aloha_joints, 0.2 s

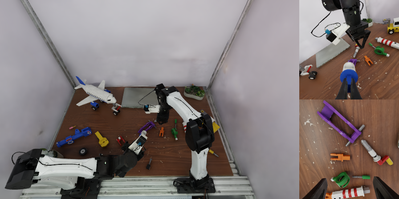R joints 23 112 101 -74 -6 -57, 350 -133 135, 3 11 -99, 99 -15 1, 74. L joints -83 73 40 6 -53 -1, 179 -13 213, 87 -42 -26, -49 -80 -34, 6. Camera -120 -53 896, 63 -1 -78, -1 -100 1
[-1.447, 1.280, 0.702, 0.103, -0.932, -0.022, 0.07, 0.401, 1.963, 1.757, -1.299, -0.107, -1.002, 0.78]

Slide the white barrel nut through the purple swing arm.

[-1.451, 1.267, 0.679, 0.136, -0.957, -0.017, 0.00, 0.454, 2.027, 1.787, -1.288, -0.148, -1.174, 0.71]
